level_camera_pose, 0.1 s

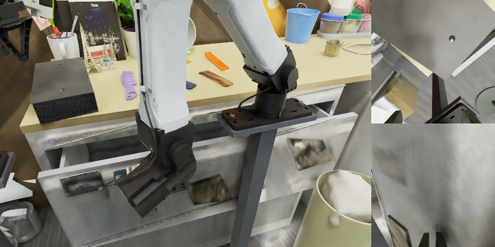R -50 426 420, -21 73 65, -18 -68 71, 8. L -334 149 464, 3 100 7, 88 0 -48, 58. Camera 302, 0 56 83, 100 1 0
R487606355479573565482432571008 L417537366503600507588500452058

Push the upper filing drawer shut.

R485604370480570569480429567008 L417537366503600507588500452059
